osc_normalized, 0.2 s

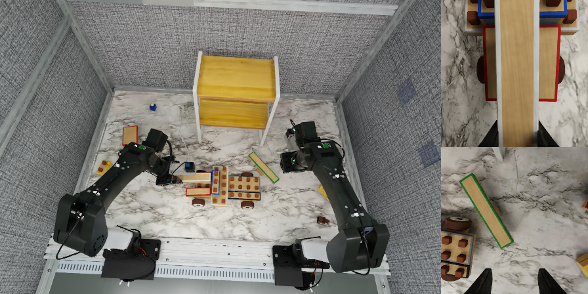R 293 -246 169, 29 8 -95, 19 -98 -3, 46. L 240 147 117, 2 -50 -86, -100 -1 -2, 31. Camera -91 0 981, 48 0 -88, 4 -100 2

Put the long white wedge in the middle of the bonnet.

[0.001, 0.002, 0.003, 0.000, 0.000, 0.000, 0.01, 0.008, -0.003, 0.005, 0.002, -0.005, -0.001, 1.00]
